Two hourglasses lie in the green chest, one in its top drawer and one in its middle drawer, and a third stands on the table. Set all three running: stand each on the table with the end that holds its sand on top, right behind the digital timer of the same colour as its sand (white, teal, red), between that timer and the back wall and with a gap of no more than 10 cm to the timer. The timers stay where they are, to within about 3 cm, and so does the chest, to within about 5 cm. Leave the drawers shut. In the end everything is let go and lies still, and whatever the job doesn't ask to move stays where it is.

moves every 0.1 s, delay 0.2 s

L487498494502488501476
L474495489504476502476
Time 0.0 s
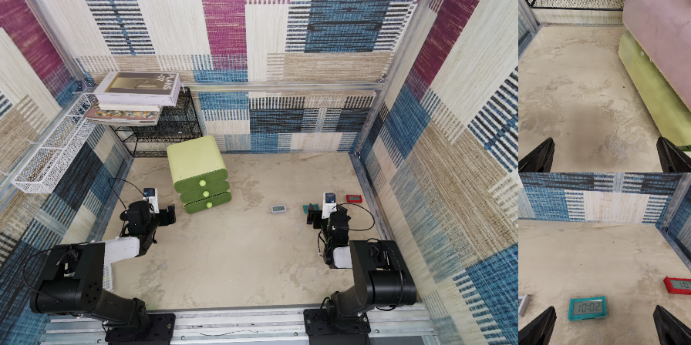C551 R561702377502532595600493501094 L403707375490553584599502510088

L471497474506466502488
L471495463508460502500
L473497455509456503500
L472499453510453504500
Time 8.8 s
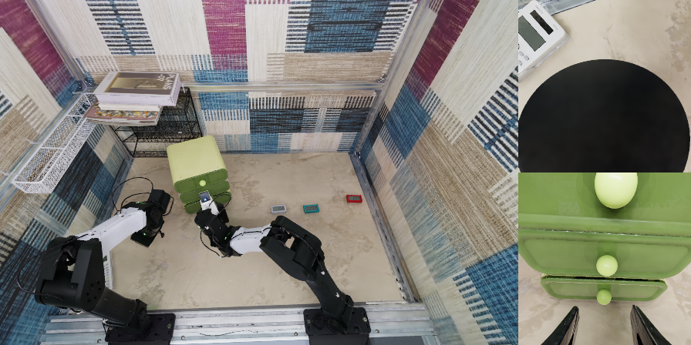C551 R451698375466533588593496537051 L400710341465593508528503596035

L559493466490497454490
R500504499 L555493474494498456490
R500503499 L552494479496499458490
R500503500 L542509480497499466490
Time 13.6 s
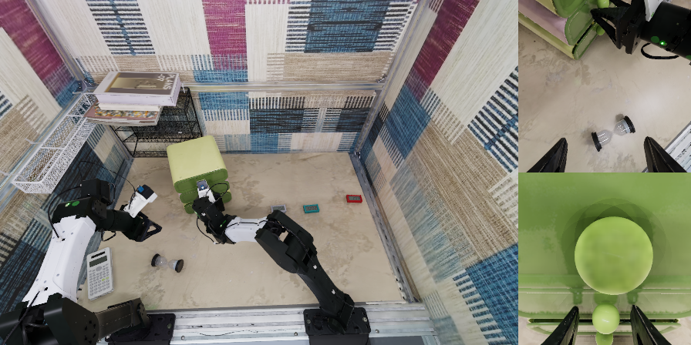C551 R446698386467532589593497536051 L414677342544582536575489434070

L501484512513510501500
L502486509510506500500
L502487508507503500500
L501488508507502499500
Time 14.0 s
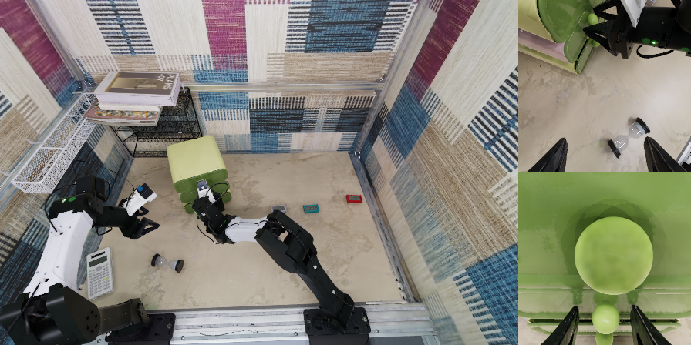C551 R446698386467532589593497536051 L413676344546580537568495427070

L501488508506502499500
L501488507506502499500
L500490507505501499500
L500494505504500500500
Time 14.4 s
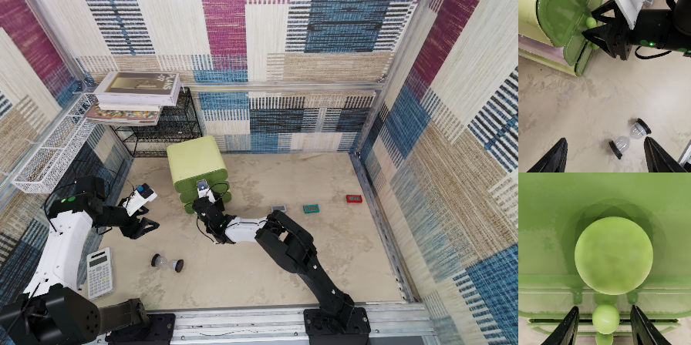C551 R446698386467532589593497536051 L414674345547579539566497425070

L500497503
L500499501
L500499500
hold
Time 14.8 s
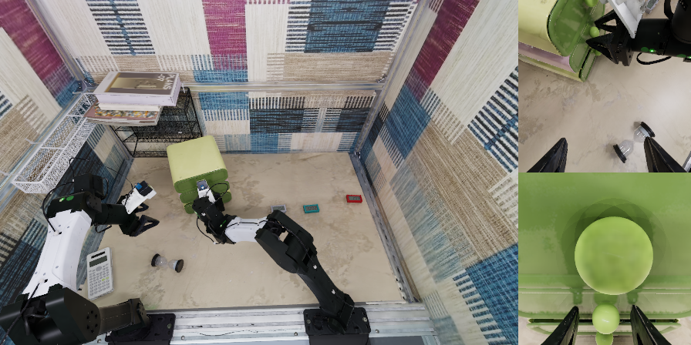C551 R446698386467532589593497536051 L414673346547578541566499425070

hold
R500500500500500501460
R500500500500500501460
R500500500500500500469
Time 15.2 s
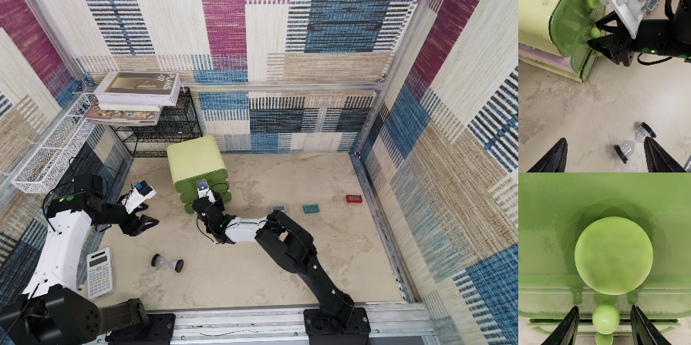C551 R446698386467532589593496536027 L414673346547578542566500425070

R500500500500500500478
R500500500500500501478
R500500500500500501478
hold
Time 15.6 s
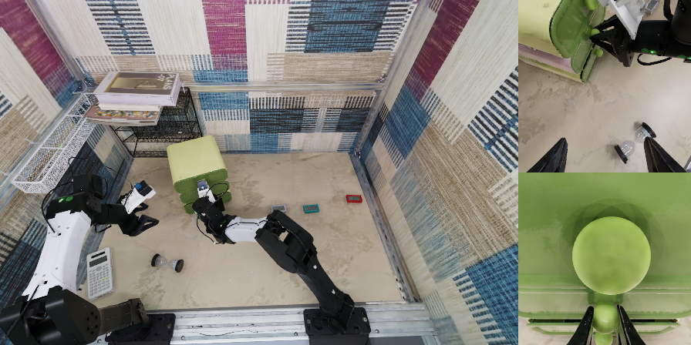C551 R446698386467531589593497536023 L414673346547578542567500425070

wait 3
R504497496501501502490
R507493491502503504490
R514494474502503503490
R522495458500504503490
R528496444499504502490
R530497440498504501490
R530497438498504501490
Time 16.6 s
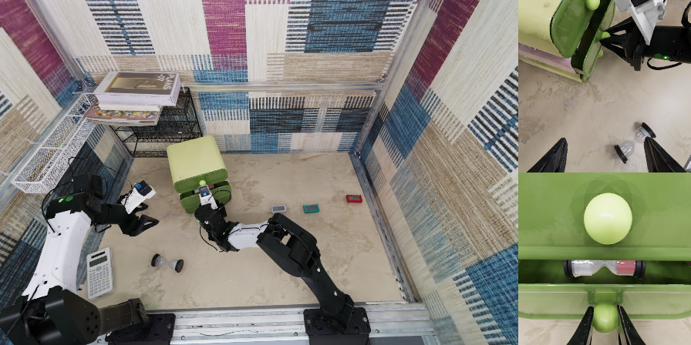C551 R451698374467530589593497536023 L414673346547578542567500425070

R529498438498503500490
R525498445498502500490
R521498451498501499490
R515498465499500499490
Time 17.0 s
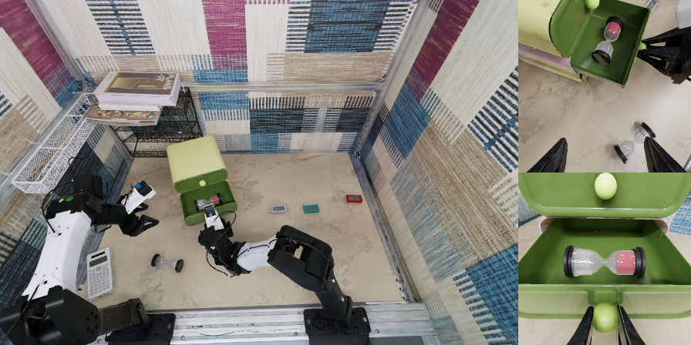C551 R458698357467530589593497536023 L414673346547578542567500425070

R511497473
R508497484
R506497489
R505497492
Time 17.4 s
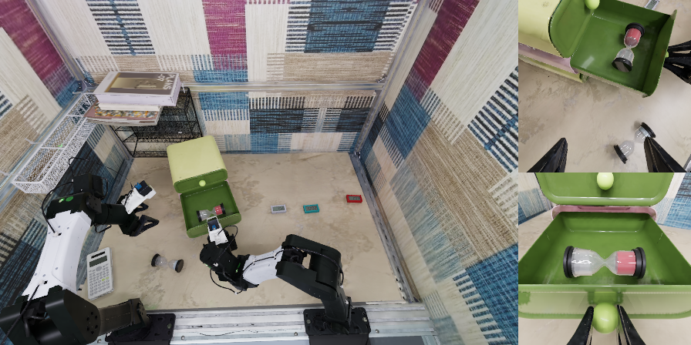C551 R461698349467530590594497535023 L414673346547578542567500425070

R505497492
R505497492
R504497494
R503497497
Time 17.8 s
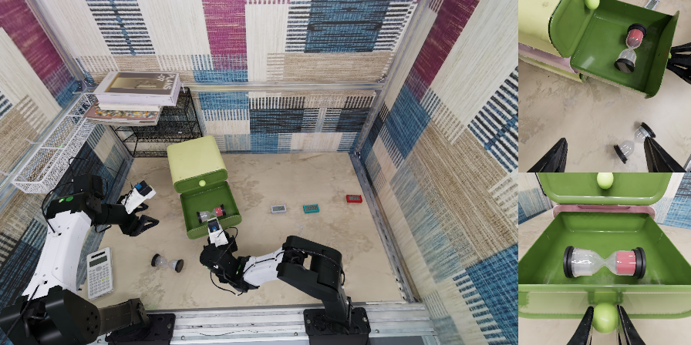C551 R461698348467531589593497535023 L414673346547578542567500425070

R501497499
R501497501
R500497501
R500497501
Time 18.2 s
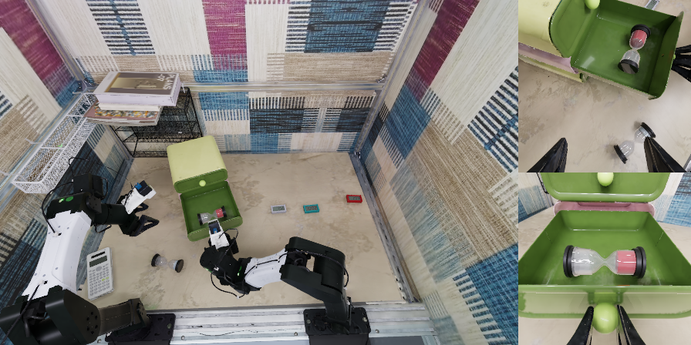C551 R462698347467532589593497536023 L414673346547578542567500425070

R500497501
R500497501
R500497501
R500498501
R500497501
R500498501
R502500501500500499538 L502504503497499502490
R504502501500501498538 L504507507495497505490
R510505495497502497530 L522512512491502507494
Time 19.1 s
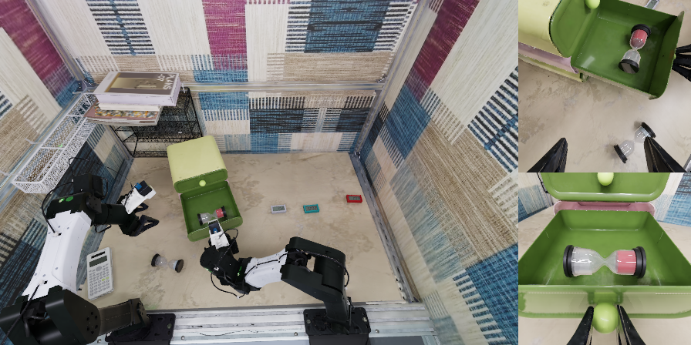C551 R462697347467532589593496536044 L414673346546579541567499426064

R517512488493504495500 L537515517489507509500
R530513480487506495500 L552516522487513510500
R541510474483508498500 L558514526487515511500
R557512478477512499500 L559513528488515511500
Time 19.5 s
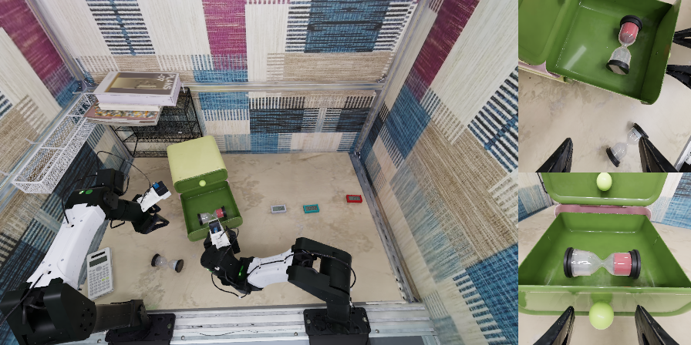C551 R464696344468535588593496536060 L426678348545586526558494419061

R569518483473516500500 L558514526488515511500
R578524486468518499500 L549512524491512510500
R584529486464519497500 L542509521493510508500
R587529483462519497500 L527506515495506506500
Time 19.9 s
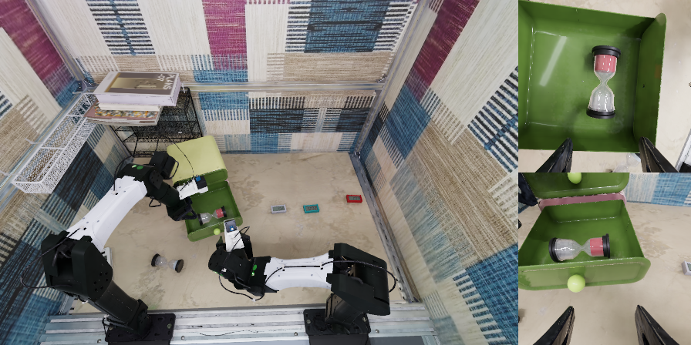C551 R481691339473550582596507527060 L448683358539592507540490409061

R587527479460518498500 L517503511497503504500
R587527477459517498500 L506502505497501503500
R585525475458516498500 L502501502
R582523475459515499500
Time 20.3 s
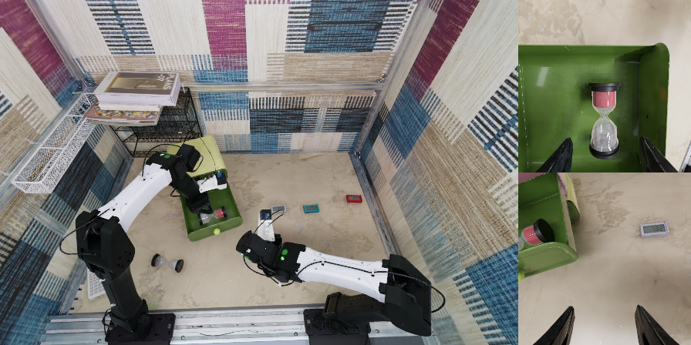C551 R510691339485575564598518501060 L455684362536593502535488407061

R578520475460514500500
R573515476462513501500 L501501502
R566509478464511503500 L502501502
R563505479465511504500 L502501502
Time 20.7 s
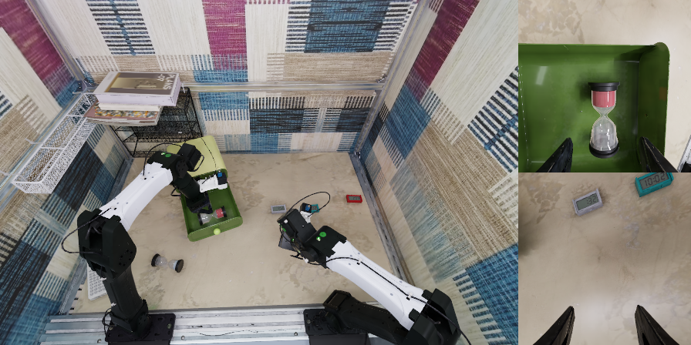C551 R535694338495590542595517476060 L455684362535594501535488407061

R563504479465512505500
R563505482465514506500
R563505484466516507500
R553504489471514508500
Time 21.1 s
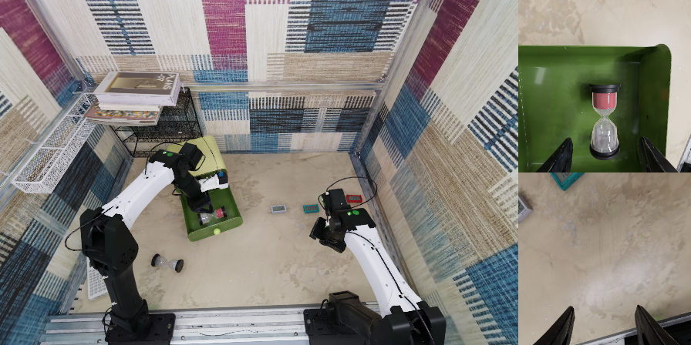C551 R560694337498599517586510451060 L455685362534594500535487407061

R544504491475512508500
R527504491481508508500
R516504492485506507500
R505504490488503506500
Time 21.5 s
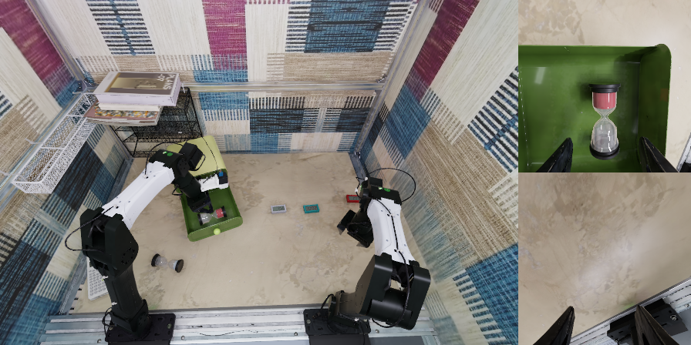C551 R580695338496600497576501435060 L455685363534594500535487407061

R499503490490502506500
R496504490491502505500
R496504491491503505500
R496504492492503505500
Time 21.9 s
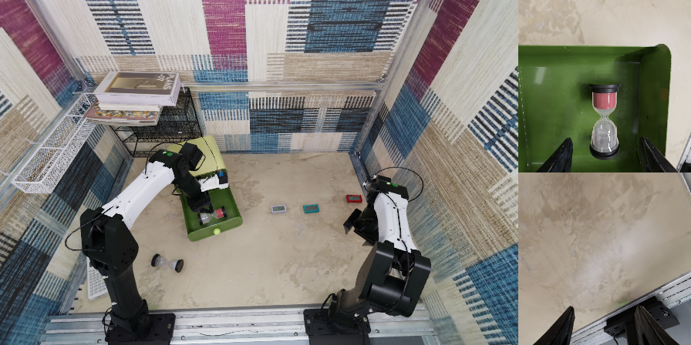C551 R582695338495600495576500435060 L455685363534594500535487407061

R496504492492503505500
R496503493493503504500
R497501495495502503500
R498500497498502501500
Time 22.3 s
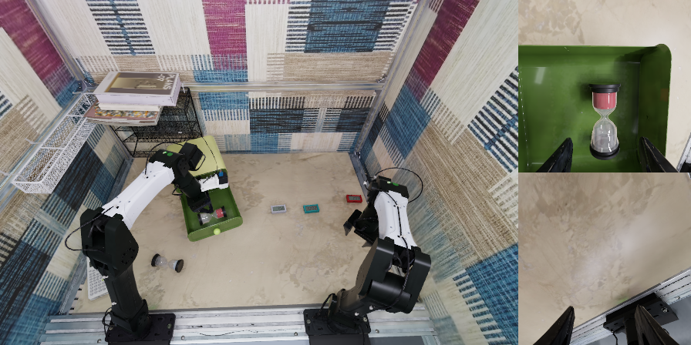C551 R581696336492599489576499435060 L455685363534594500535487407061

hold
hold
hold
hold
